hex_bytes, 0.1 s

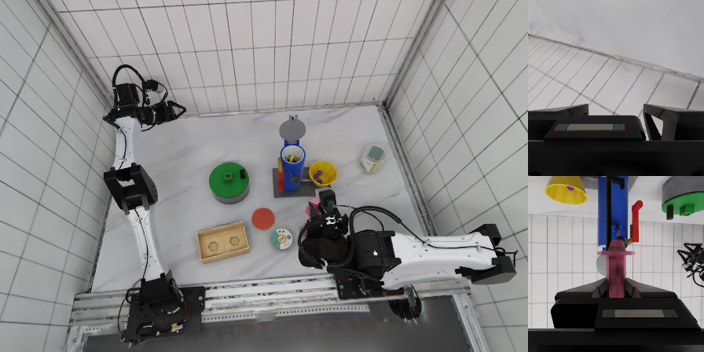R 120 674 301, -22 35 91, -97 1 -23, 21. L -336 770 728, 58 53 62, -79 55 27, 66. Camera 933, -2 86 50, 100 2 0

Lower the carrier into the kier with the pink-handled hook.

7FB8058028107FF7FFE998008008008008008004DE
